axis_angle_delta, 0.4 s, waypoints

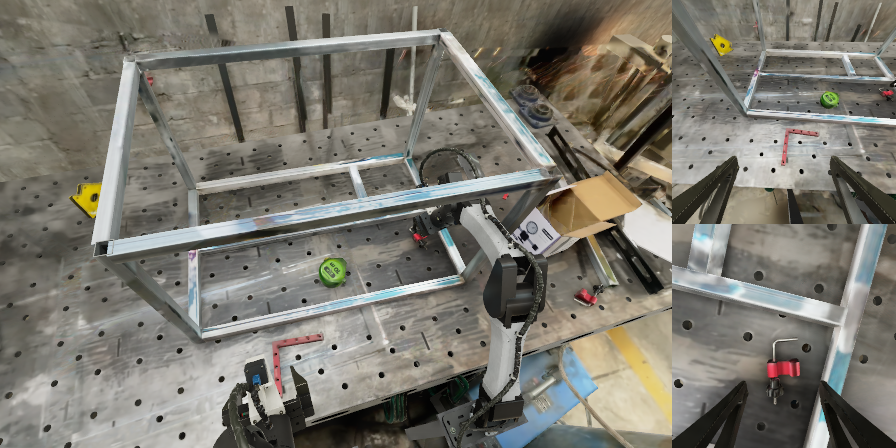R 522 -287 78, 39 5 -92, 16 -99 1, 72. L 185 252 295, 83 0 -56, 0 -100 0, 93. Camera 58 188 954, 52 -20 -83, -31 -95 3

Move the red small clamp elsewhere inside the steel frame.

right position: 0.1 0.0 -4.5; rotation: 0.37 0.32 0.87 2.5; gripper: 7.2
